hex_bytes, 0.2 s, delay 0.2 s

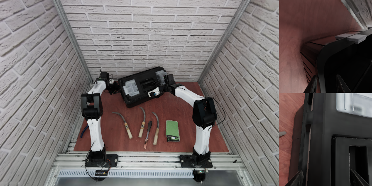R 98 697 603, -79 53 31, -31 -78 55, 76. L -162 764 660, 55 75 38, 70 -66 28, 33. Camera 878, 1 77 64, 100 -2 0

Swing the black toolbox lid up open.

7F97F77FC8008008009A47FE7FA7FB8098047FCCCD
